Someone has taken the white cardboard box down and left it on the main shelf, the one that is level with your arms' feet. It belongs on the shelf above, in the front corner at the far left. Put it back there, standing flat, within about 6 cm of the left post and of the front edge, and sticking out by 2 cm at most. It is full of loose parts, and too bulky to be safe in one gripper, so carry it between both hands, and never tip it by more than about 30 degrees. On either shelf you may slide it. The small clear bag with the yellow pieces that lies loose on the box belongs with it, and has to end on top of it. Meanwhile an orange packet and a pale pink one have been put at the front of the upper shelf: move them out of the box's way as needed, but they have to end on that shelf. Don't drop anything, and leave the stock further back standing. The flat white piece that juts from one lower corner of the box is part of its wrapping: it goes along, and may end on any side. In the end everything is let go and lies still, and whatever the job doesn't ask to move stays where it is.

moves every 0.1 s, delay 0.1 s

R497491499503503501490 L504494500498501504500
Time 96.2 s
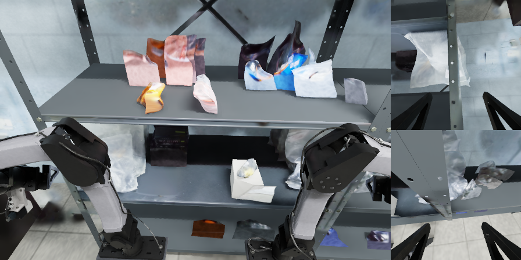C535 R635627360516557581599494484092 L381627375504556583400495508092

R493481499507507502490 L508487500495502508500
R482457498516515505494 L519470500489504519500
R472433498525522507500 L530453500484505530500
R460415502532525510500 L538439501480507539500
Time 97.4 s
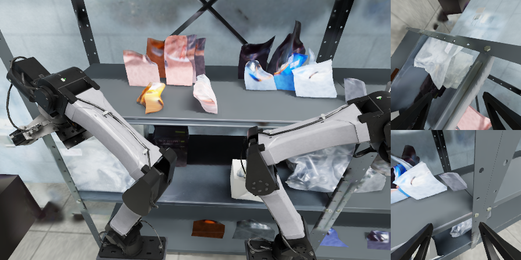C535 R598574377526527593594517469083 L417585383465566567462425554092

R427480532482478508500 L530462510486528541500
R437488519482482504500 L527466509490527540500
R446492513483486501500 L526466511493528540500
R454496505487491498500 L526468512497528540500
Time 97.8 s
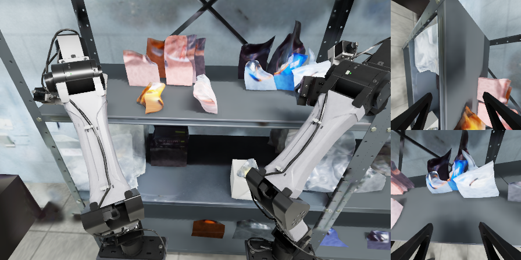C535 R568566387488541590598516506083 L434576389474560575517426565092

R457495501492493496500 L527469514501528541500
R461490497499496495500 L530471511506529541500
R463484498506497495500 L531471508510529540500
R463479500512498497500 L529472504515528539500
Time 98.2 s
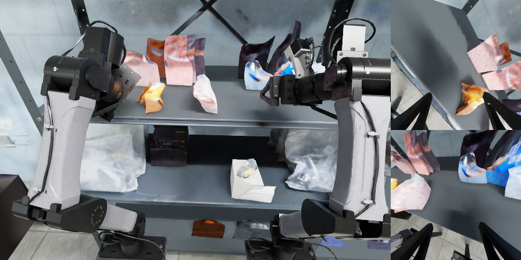C535 R546569383464554576593514534083 L450571392490553584567441545092

R463473503517500500500 L529474502518528538500
R457472503521503503500 L528480500519527538500
R452471503523505506500 L526482499520526537500
R455471503523510508500 L520487500518520533500
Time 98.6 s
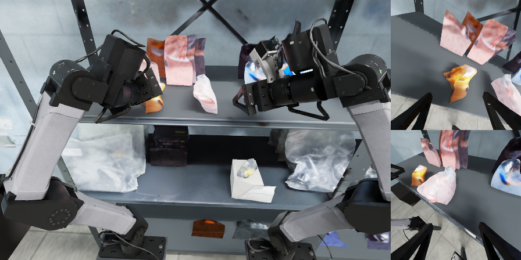C535 R528568378451550572584504554083 L462570391507543590593465510092

R462469506522516511500 L514489501517515529500
R475471508518518512500 L507488501515509521500
R486473507514516512500 L502488501513505515500
R500476509510514512500 L497485502510500507500
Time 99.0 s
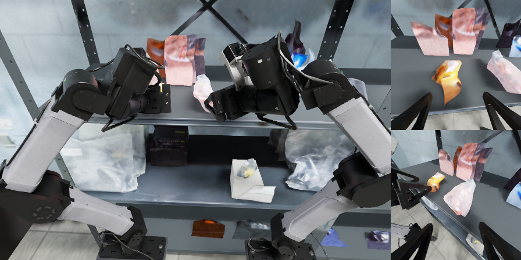C535 R512566376451538579584494555083 L470572390516537592599495485092

R506479508507511512500 L494486503508498502500
R508482507505509511500 L493486503507497499500
R508483505504507510500 L494487503506497498500
R508484503503506509500 L495487502506497497500
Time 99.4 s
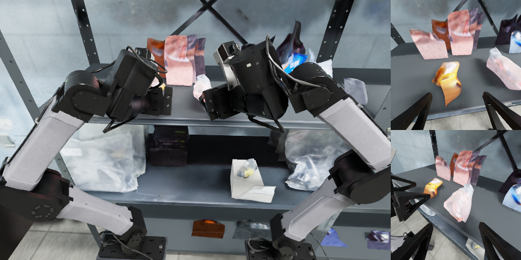C535 R511564378456532584587493549083 L470571390516535592598502482092

R507485503502505509500 L495488502506497496500
R506488502502504508500 L495489502505497497500
R505491502501503506500 L496493501504498498500
R503495501501502503500 L499496501
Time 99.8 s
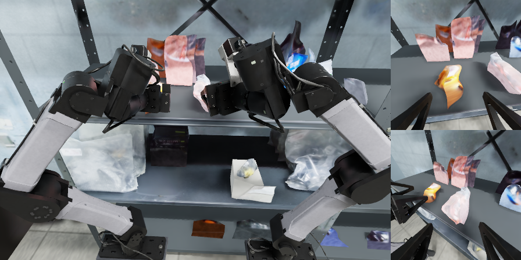C535 R513560378457527586589498545083 L469568390514530594599500485092

hold
R497502500
R497502499 L502502499
R497503499 L501502499
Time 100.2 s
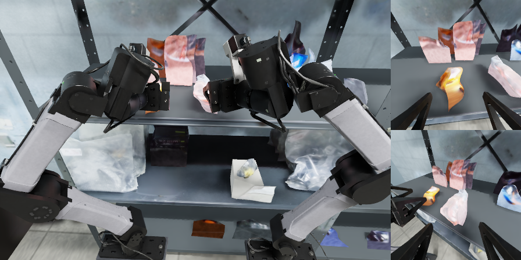C535 R513559378458526587590499544083 L468567391513529595599500486092

R497503500 L501502500
R498502500
R498502500
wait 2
R494504507501502495500 L501505504498494500500
R487508514503504491500 L502510509497488500500
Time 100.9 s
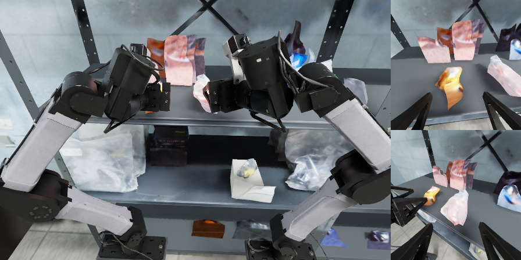C535 R513560378458526587590499544083 L469568391514529595599500486092

R479516525504507486500 L501517517496481500500
R475522534504509483500 L498523523495475501500
R480526535502508486500 L492524525497476500500
R486526532500507491500 L487524523498479500500
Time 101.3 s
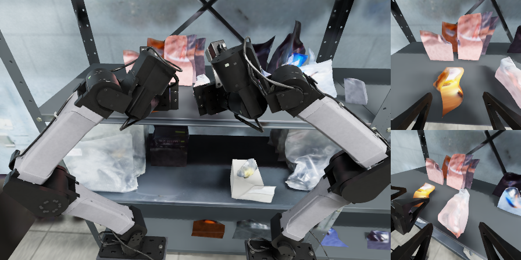C535 R505568387472531591592483535083 L471573397495533594600502505092

R494521526499504497500 L487520519500483499500
R496515522499503501500 L490512518502486496500
R495512516 L494506514503490496500
R495507511499500501500 L496504512502492497500
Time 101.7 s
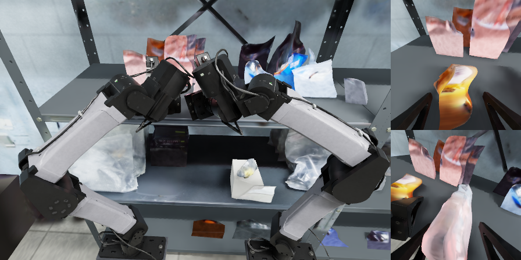C535 R505575395479534592594479529083 L467580403480535591598504520092

R496502507 L499501508502495497500
R497499504 L500500505502497498500
R497499504 L501500503501498498500
R497499503 L500500502
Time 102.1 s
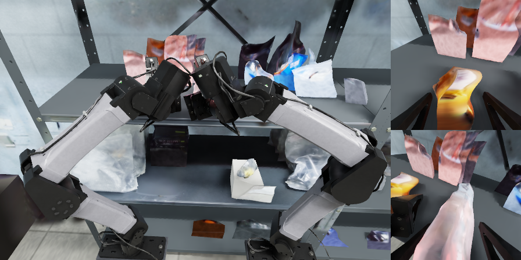C535 R505576396479534592594480528083 L467581404479535591598503522092

R497500503
R497500503
R497500503
R497500502
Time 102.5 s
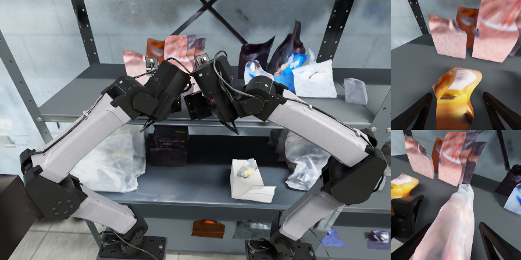C535 R504575396479534592594480529083 L467581405478535591597502523092

R498500501
hold
L499498500
L499498500
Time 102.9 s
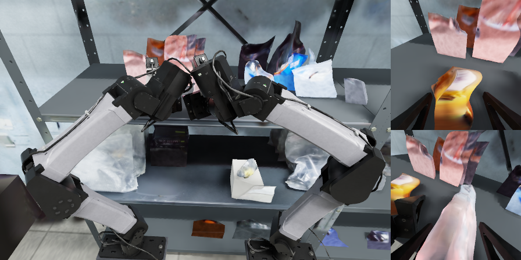C535 R504576397478534591593480530083 L468581405478535591597501523092

L499498500
L499498500
L499498500
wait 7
R501500500500500501495 L500500500500500500495
R501500500500500501495 L500500500500500500495
R501500499500500501492 L500500500500500500492
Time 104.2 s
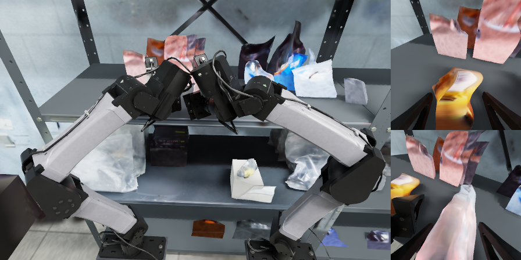C535 R504576397478534592593480529079 L467581405477535591597501524088

R500500499500500501492 L500500500500500500492
R500500499500500500492 L500500500500500500492
R500500499500500500492 L501500500500500500492
R500500499500500500492 L501501500500500500492
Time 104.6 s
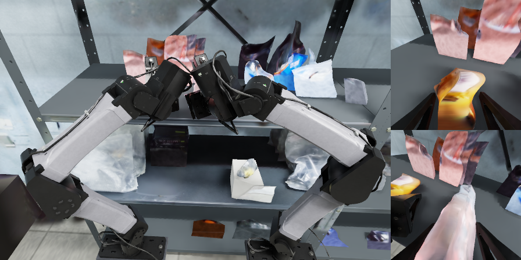C535 R504576397478534592593480529067 L467580405477534591597501524076

R501500499500500500492 L501501500500500500492
R500500499500500500492 L502501500500501500492
R501500499500500500492 L502501500500501500492
R500500499500500500492 L501502500500500500492
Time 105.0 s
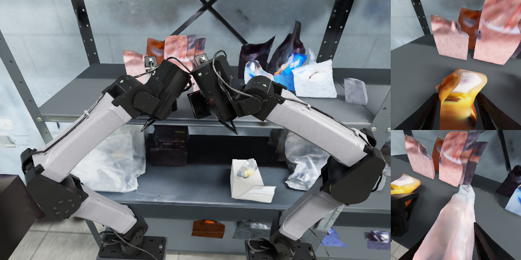C535 R504576397479534592594480529056 L467580405477534591597501524067

R500500499500499501492 L501502500499500500492
R500501499500499500492 L501502500499500500495
R500501500500499500492 L501502500499500501495
R499501499500499500492 L500501500500500500506
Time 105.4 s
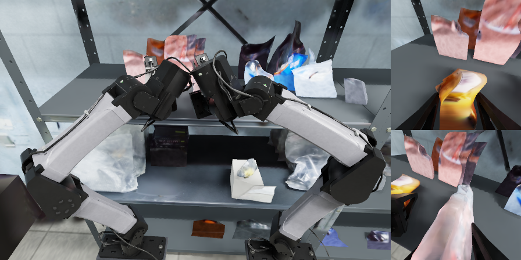C535 R504576397479534592594480529048 L467580405477534591597501524067

R499501499500499500492
R498501499500499500492
R499501500500500500495
R499501500500500500495
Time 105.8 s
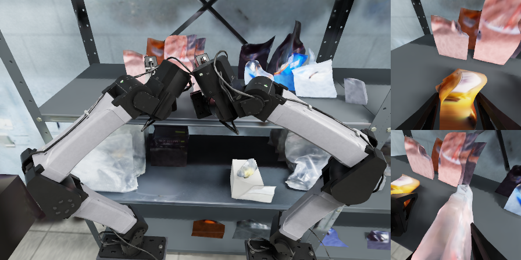C535 R504575397479533592594480529046 L467580405477534591597501524067

R499501500500500500506
hold
R501496502 L496496501
R503492504 L491490503
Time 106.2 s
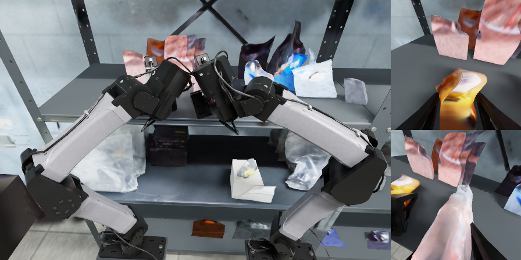C535 R504575397479533592594481529046 L467580405477534591597501525067

R510486512500502500500 L471485509
R517481519500503500500 L452480513500501500500
R524483529500506499500 L437480515501503500500
R527487534500508499500 L438483516502508500500
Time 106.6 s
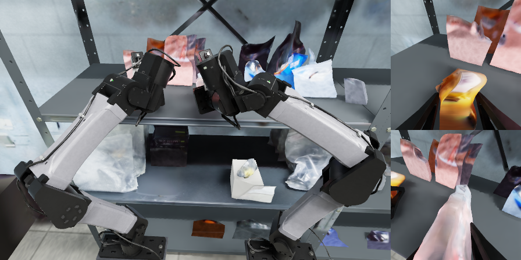C535 R508573402481534592595482526046 L448578409465536586593500537066

R525492537500508498500 L446489523502513502500
R522493539501507499500 L454491532502518503500
R515490542502505500500 L463490547503521503500
R511486544504505502500 L468489560504522503500
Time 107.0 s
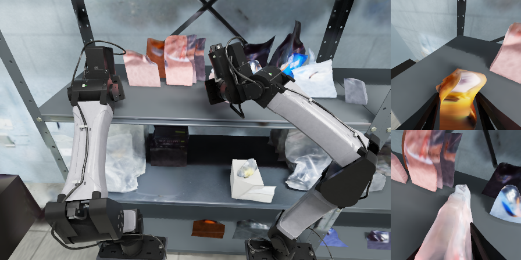C535 R517574412491537592596480518045 L423578411458539582589499546066

R504486547504504502500 L479485573506521503500
R500486548504503502500 L484481577508518504500
R498489543504501502500 L488485575507514504500
R498493538504501502500 L488490571506511503500
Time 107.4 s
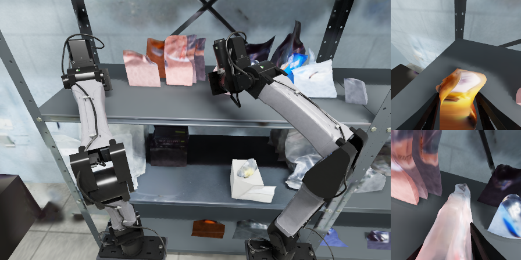C535 R521575428497537593597479511045 L411579436467540586593499536066

R498496528504500502500 L493497553505509503500
R497498523504500502500 L498502539505507502500
R497499517503500502500 L504504523503507502500
R497501514 L506506518502507501500
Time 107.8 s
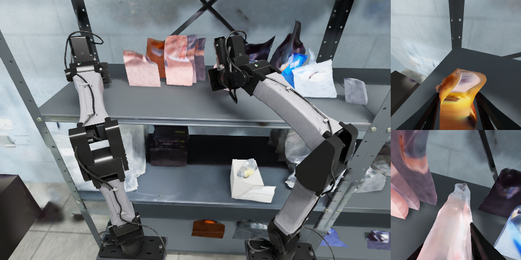C535 R521575434496535593597480511045 L407579448468536587594500535066

R498501511 L506506514501506501500
R498501510 L507506512501506500500
R499501508 L507506511500506500500
R499501508 L507506510500506500500
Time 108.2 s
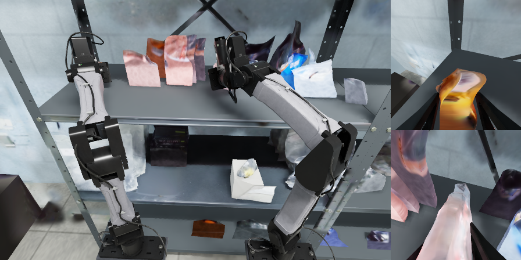C535 R521575435496535594598481511045 L406579449468535588594500535066

R499501508 L508506510500506500500
R499501508 L508506510500506500500
R499501507 L507506509500506500500
R500501505 L507506506499505500500
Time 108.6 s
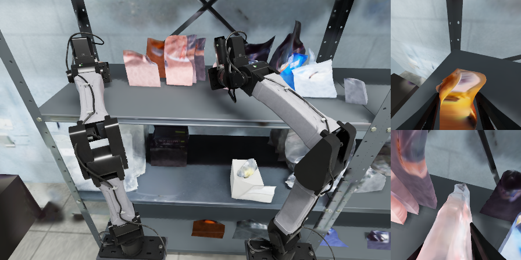C535 R521575436496534594598481511045 L407579451469534589594500533066

R500501503 L506506504499504499500
L505506502498503499500
L504506501498502499500
L504505501498502498500
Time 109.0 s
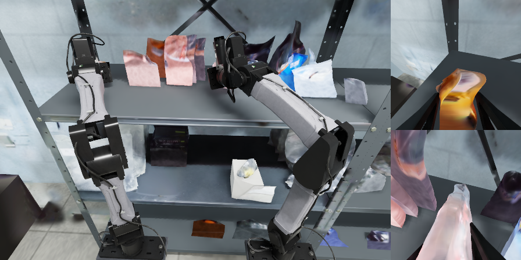C535 R520575437496533594598481511045 L407579451471533590595501531066

L504505500
L503505500
L503505500
L503505500
L503505500
L503505500
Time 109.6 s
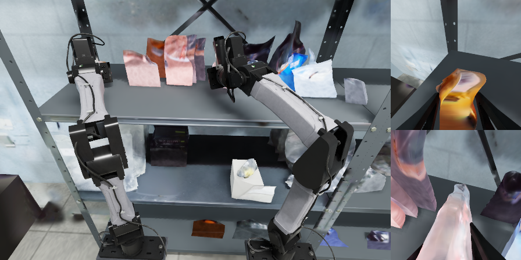C535 R520575437496533594598481511045 L407580452471533590595501530066

L502504500
R500501498 L502504500
R501501498 L502504500
R501501498 L502504500
L502504500
L502504500
L502505500
R500501498499499499532 L502504500498500499518
R501501498499500499532 L502504500498500499518
R500499499500500500518 L501504499498500499511
R500496500 L499500497
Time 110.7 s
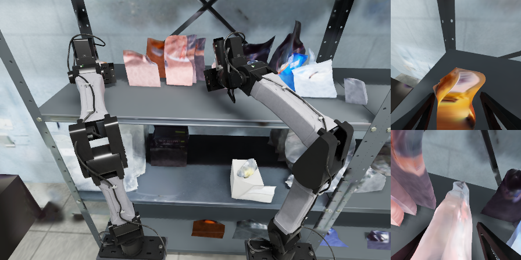C535 R521577437497535593597480511076 L408581452473535590596500528083

R499495500 L499498496
R499495501 L498498496
R499495501 L498496497
R499495500 L496490498503498502500
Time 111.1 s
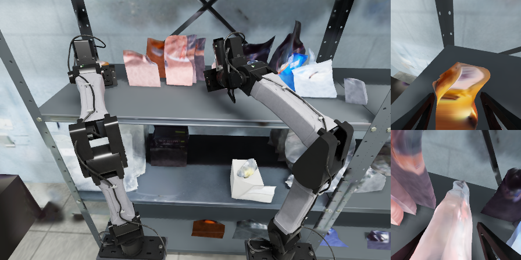C535 R521577437497535593597480511076 L409583452475538589596499527083

R498494495 L495482495506497503500
R497493490 L496475491508497503500
R497489476501501503500 L498459479513499505500
R496485462501502505500 L500442466518500507500
R500481449501503506500 L513439443521511510500
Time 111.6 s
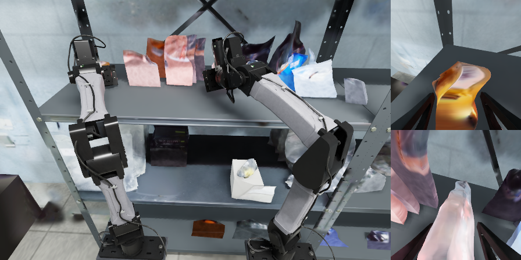C535 R518576435495536593597480512076 L410583451476538590597499526083

R510477442501504506500 L522443425522521513500
R517480436500499502500 L540454421522530517500
R520487434498494498500 L556461428521536521500
R522498431495485491500 L572470438521539524500
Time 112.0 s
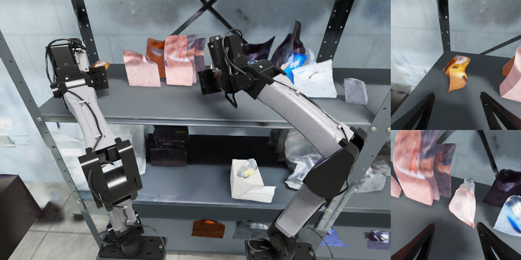C535 R516569415488534593597484518076 L417572425494521598600499506083

R521508429494478486500 L578476441520539526500
R518517428493471482500 L582481443521537527500
R513526427493466478500 L583483443521535529500
R510535430493463476500 L584490444522535530500
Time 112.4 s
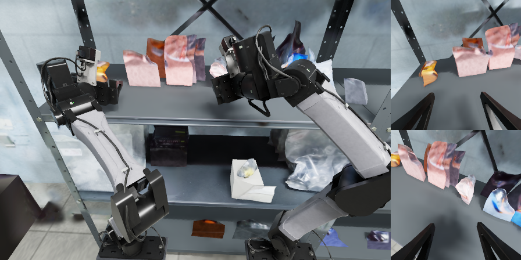C535 R520566396472537589590479537076 L437569409525508597596513474083

R508540432493462475500 L582496445523533531500
R510547436493462474500 L578507447525533533500
R511550438493462474500 L575514450528533535500
R516561446490465473500 L566522455534532535500
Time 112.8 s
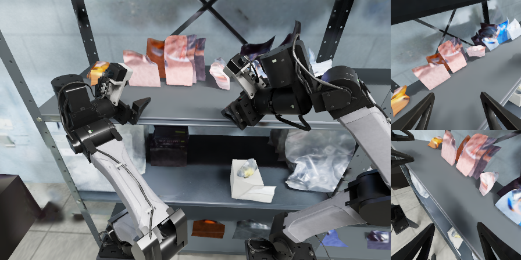C535 R523574374447549569562466571076 L465571390562499579570545445083

R519569453488468473500 L558527459539529534500
R522576466487477474500 L545536466545523530500
R522580477486484476500 L539538470551519527500
R524577488487491482500 L532550482553511520500
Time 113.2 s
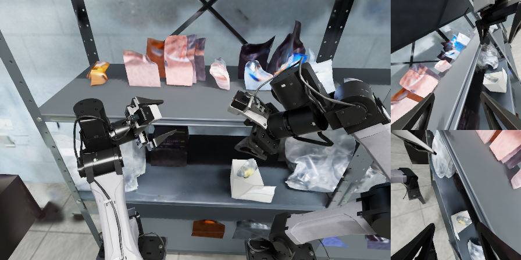C535 R529594364448568551537464586076 L485585374590497544530577444083

R526573495489496487500 L529556492553505514500
R526566501493500493500 L527560510543497509500
R522560506497501498500 L525559526533490506500
R520551514503504503500 L524556542520483507500
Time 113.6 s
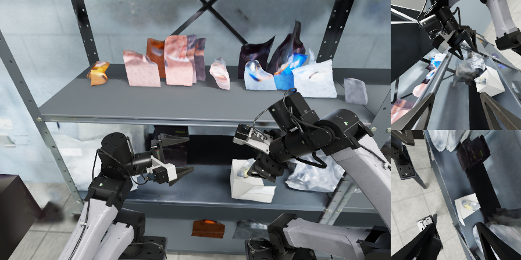C535 R539614366462580547541470586076 L497607367598496520511593464083

R519544519507506506500 L525554550511480508500
R519537523511508509500 L526552557503477511500
R519533525514510511500 L527551559498475512500
R522531528513510514500 L526546560498473512500
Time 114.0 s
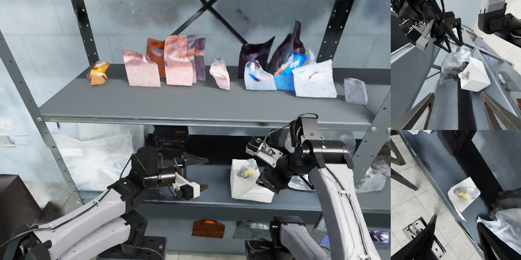C535 R553632374473577558565470570076 L511637376595519524493590457083

R524530531512511517500 L527541562498471510500
R525526532509508520500 L525532561500470506500
R524525532506504523500 L525518561502470501500
R519519527506501522500 L524494558507473495500
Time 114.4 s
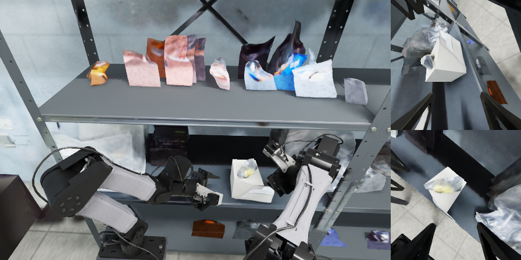C535 R564641381475570567581477554076 L518664385581548532477577441083

R514515521506500519500 L524482554509476490500
R504507513507498514500 L517477543510481489500
R498504508507497511500 L511478534509485490500
R493502503505497508500 L507473527510488490500
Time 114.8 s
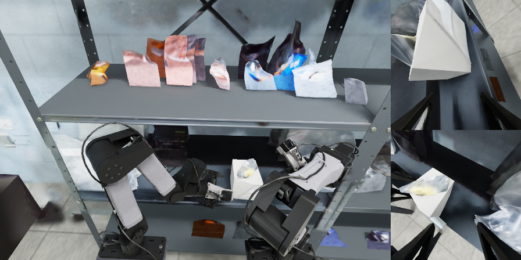C535 R572645388467565569586489551076 L524672394573553543483575436083

R490502500504498507500 L507470523510491490500
R488503498503498506500 L506470520510492491500
R488504497502498506500 L505472519509493492500
R488504496501498506500 L505473519509493492500
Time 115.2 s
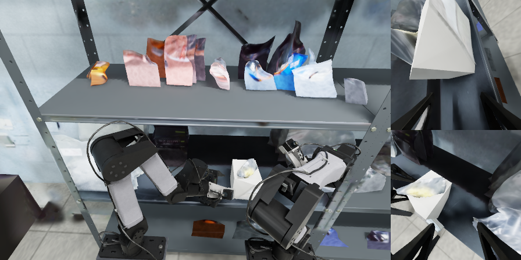C535 R573645389466562570585489551076 L525671395573551546486576437083

R488504496501498506500 L505473519509494492500
R490503496501499506500 L504475516508495492500
R493501497500499504500 L503481512506496494500
R496499498 L501487507504497496500
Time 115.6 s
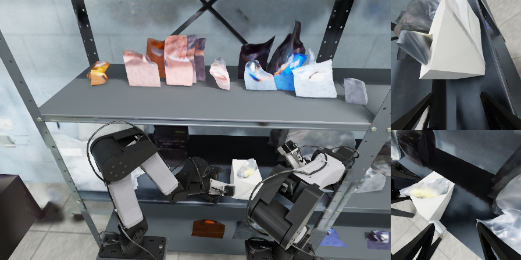C535 R572646389463560571585492552076 L526667398573546551492580440083

R497500498 L501491504502499497500
R498500498 L500495502
R498501498 L500497501
R498501498 L500498500
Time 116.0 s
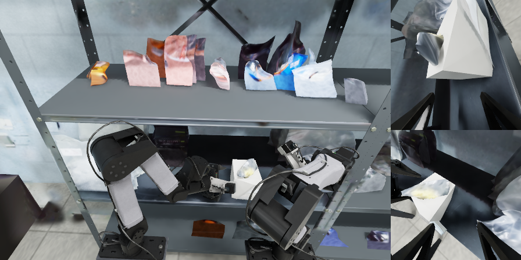C535 R571646389462559571585492552076 L526665399573542553495581442083

hold
hold
hold
hold
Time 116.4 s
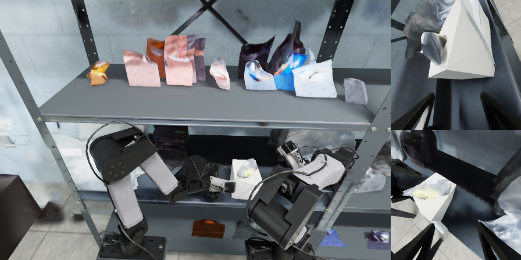C535 R571646389461559571585493552076 L526664400573542554496582442083

hold
R499502503499499499460 L501502499500500500478
R497504506499497499460 L502502500500500500478
R495509513497494498460 L504503501500500500488
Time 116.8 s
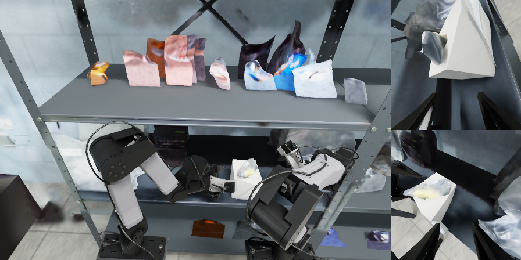C535 R570646389460559570584493553037 L526664400573542554496582442062

R494514519496492498469 L506505502
R495519525495491496479 L509507503
R497523529494490495495 L511510503
R497526529495488492500 L511511503
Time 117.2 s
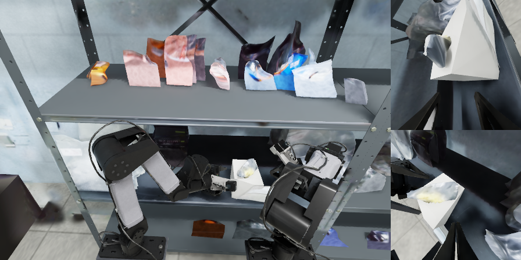C535 R565650392451562562577498563003 L528664401574540554497582443062

R497527529496487489500 L512510502
R497524526496489488500 L513509501
R496521525495492487500 L512509501
R497518520495497489500 L510509501
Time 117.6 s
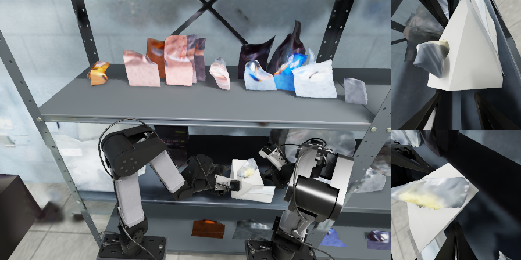C535 R560660398445570546565501576002 L532665402575540553497582443062

R494520514492501492500 L508510500
R485511507494500499500 L507504497500503500500
R476504502496498506505 L505498494501506499500
R467500497497493510505 L500497492501509498500
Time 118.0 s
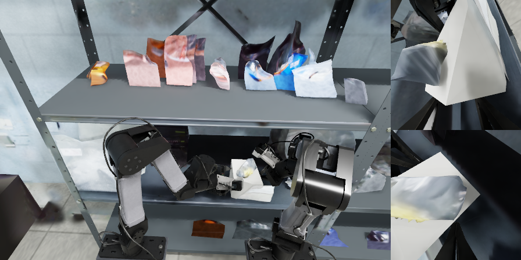C535 R559664401450576542565501576002 L532666403573541555497582443062

R458499492498489513500 L496495489501512498500
R451499490500484514500 L488497486501515498500
R447500487500481515500 L483498483501517499500
R445499487502480518500 L480498483501518499500
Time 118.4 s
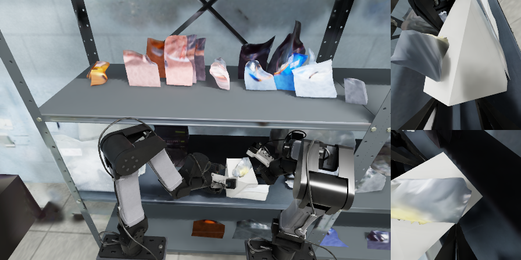C535 R551663402445574539558500581002 L525666405574542553496581442062

R445499487504479519500 L478499482501519499500
R445499487506478520500 L477501481501520500500
R448495490509478521500 L478501479501521500500
R449493493510479521500 L479500480500521500500
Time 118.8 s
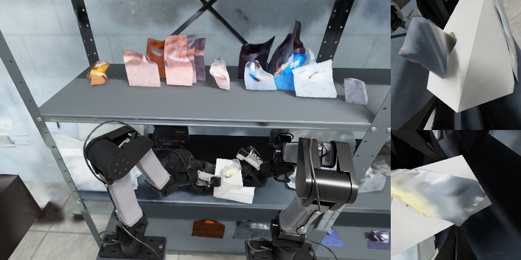C535 R541665400433568532546503589002 L515665407577541549493582443062

R450491496511480522500 L480500480500522499500
R452490498512481521500 L480502478499522499500
R456489500512483520500 L483505476498521500500
R467488502511487516500 L492507474497519500500
